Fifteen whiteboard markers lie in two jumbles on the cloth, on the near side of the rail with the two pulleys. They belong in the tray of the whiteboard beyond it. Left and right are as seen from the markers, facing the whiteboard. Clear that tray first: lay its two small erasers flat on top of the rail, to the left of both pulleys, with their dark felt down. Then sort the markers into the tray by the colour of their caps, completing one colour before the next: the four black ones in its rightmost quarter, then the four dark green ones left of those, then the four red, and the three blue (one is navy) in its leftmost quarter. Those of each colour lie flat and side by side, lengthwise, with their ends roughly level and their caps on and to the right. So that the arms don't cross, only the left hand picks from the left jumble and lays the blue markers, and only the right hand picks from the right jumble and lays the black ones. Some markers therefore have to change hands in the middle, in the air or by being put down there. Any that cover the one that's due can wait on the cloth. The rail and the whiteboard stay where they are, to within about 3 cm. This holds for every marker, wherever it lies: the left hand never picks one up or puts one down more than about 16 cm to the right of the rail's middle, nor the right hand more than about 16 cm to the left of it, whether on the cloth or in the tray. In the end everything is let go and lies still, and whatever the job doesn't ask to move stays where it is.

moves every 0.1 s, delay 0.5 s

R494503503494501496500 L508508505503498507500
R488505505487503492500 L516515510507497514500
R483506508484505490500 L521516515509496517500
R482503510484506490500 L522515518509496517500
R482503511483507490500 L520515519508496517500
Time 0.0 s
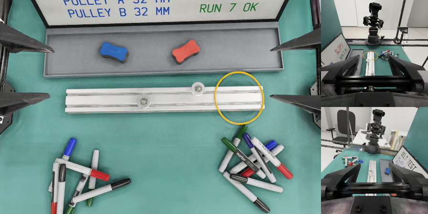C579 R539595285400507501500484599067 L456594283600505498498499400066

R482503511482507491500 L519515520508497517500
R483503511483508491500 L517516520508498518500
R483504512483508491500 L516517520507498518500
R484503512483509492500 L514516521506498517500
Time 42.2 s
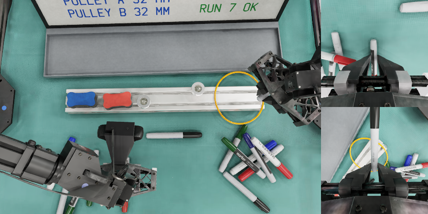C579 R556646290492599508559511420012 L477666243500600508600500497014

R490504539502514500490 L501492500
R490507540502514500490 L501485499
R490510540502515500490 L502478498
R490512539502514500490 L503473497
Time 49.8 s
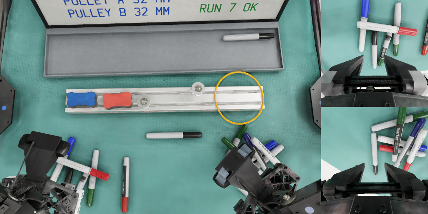C579 R549657234503600502568497573046 L440655234500600502598500480045

R502502499
R501502500
hold
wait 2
R503515503500499498483 L499513499501500500479
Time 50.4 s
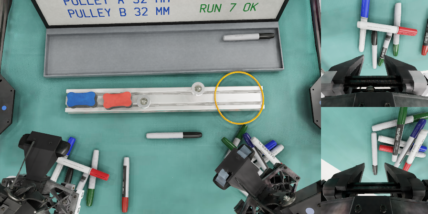C579 R549658234503600502567497574046 L440655234500600502598500480045

R506530505501499497483 L498526497502501500479
R506526505501500497490 L498524498502501501487
R504521504 L498519499
R502518503 L499515501
R501517503 L499515501
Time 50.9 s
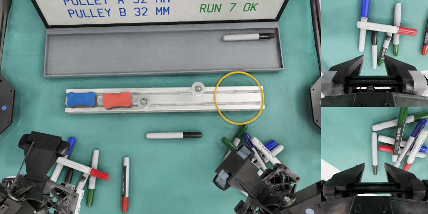C579 R549659234503600502567496575040 L440655234501600502598500480037

R501514502 L499514501
R501511502 L498514502
R501509503 L499513502
R502508503 L498512502
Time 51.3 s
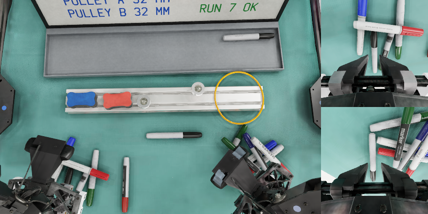C579 R551667234505600503566494575030 L440662233501600502598500478024

R502508503 L499510502
R500505502500501500500 L499508502
R498503500 L499507502
R498502500500501501471 L499504501
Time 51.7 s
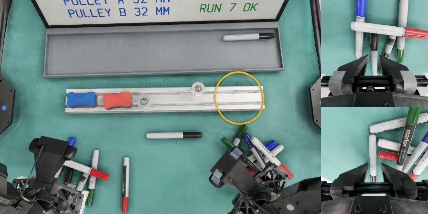C579 R550670234505600502566495575029 L440666233501600502598500478024

R498501500500501501472 L499503501
R499501502500501500484 L500501501500499500475
R500501502500502499489 L500500500500499500475
R500497502500502499489 L500500501500499500487
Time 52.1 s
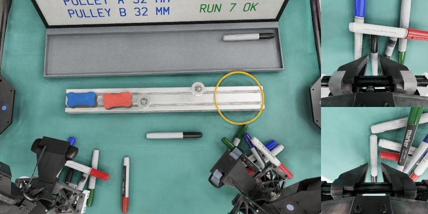C579 R550670234504600502566496575029 L440667233501600502598500478024

R501493502500501499489 L500500501500499500487
R500480501 L500496500500499500487
R498468501 L500492501
R496455499 L500479500
